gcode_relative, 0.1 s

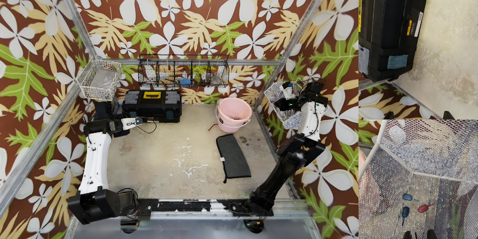R 496 -512 270, 70 12 -71, 20 -98 4, 11. L 337 334 277, 64 -12 -76, -76 -21 -61, 45. Camera -116 65 882, 63 0 -78, 0 -100 0

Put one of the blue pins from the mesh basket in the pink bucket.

T1 G91 G1 X-0.4 Y-0.3 Z0.0 A0.0 B0.0 C0.0 S10.5
T2 G91 G1 X0.0 Y0.0 Z0.0 A0.0 B0.0 C0.0 S44.7
